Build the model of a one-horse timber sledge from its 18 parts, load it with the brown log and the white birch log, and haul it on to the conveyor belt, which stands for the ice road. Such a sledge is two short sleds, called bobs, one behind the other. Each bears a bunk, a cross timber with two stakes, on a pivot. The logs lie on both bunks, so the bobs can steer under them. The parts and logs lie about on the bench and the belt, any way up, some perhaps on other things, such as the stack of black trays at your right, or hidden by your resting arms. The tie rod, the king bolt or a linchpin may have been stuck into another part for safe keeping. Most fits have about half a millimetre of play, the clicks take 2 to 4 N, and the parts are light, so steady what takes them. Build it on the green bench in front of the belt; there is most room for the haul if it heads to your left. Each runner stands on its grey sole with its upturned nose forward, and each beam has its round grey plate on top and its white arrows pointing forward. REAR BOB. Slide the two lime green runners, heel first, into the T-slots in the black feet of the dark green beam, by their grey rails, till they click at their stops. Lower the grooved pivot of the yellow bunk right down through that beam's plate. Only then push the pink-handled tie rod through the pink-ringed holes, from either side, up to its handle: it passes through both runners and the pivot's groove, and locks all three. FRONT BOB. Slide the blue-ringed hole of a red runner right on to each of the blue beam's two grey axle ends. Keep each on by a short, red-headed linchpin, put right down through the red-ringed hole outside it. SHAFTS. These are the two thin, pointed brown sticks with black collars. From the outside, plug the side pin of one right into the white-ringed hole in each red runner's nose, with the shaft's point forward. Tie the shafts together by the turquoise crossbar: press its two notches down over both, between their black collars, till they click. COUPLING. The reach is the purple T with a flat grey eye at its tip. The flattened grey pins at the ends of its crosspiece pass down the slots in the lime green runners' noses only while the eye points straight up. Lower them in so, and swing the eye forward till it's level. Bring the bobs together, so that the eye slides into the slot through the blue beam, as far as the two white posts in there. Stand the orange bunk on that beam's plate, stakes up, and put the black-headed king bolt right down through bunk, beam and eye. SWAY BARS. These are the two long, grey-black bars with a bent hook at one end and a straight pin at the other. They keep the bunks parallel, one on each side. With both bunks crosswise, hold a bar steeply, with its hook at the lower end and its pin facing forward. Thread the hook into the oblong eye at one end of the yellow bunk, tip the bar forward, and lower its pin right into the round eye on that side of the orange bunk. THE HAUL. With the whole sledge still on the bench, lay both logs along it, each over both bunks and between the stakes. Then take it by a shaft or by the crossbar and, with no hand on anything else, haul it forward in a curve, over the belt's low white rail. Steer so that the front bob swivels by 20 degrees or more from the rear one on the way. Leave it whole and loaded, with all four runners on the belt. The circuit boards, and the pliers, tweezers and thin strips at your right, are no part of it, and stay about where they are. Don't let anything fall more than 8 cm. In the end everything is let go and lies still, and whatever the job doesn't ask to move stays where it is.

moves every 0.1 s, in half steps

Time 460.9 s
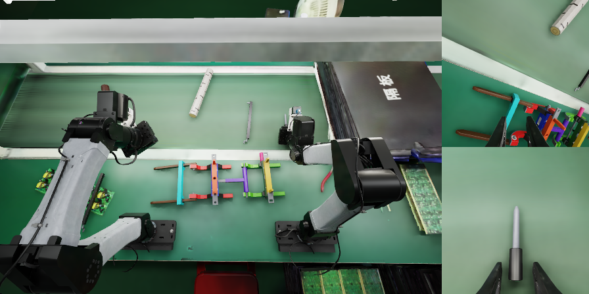C567 R567694350506569573600497495035 L443653319520593530583468545023

R498496504
hold
hold
hold
hold
R500502498498500500465
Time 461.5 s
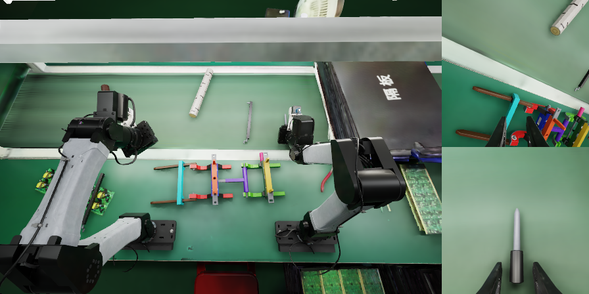C567 R566694351506568573600497495025 L443653319520593530583468545023

R500500498498500500465
R500500500498500500486
R500500500500500500488
R500500498500500500488
R500500498500500500488
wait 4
R495490474486508505490
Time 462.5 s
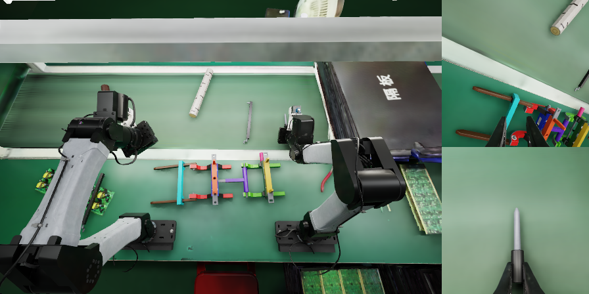C567 R566694351506569572600497494013 L443653319520593530583468545023

R492480452472516509490
R471470435461520514490
R457466432459524518490
R463480442465522516490
R463488436463524516490
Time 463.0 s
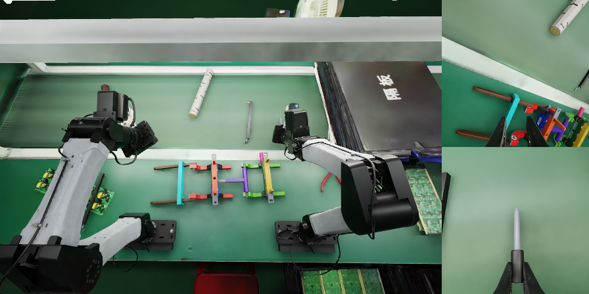C567 R559687344505579561599504487013 L443653319520593530583468545023

R461486434461526516490
R464480450469522513490
R458468452471522515490
R456468446469524517490
R462474452473520515490
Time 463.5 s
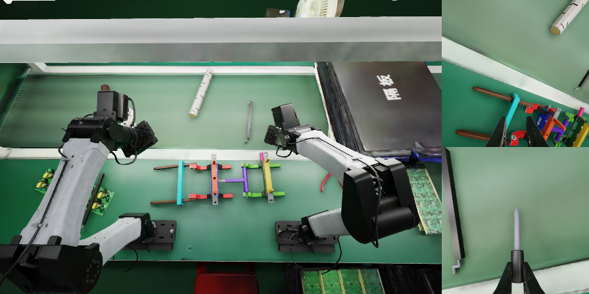C567 R548683334503591542596509473013 L443653319520593530583468545023

R456470448471520517490
R451468442467524519490
R458472452473518515490
R450470450471520517490
R449474442465522520490
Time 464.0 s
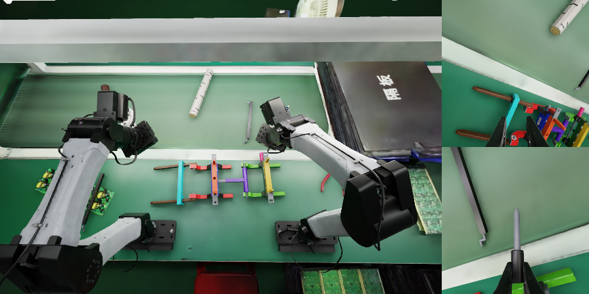C567 R538677327497596528591514461013 L443653319520593530583468545023

R458478450469518515490
R452480446465518518490
R447482438461520518490
R456486448465516516490
R450480446465518516490
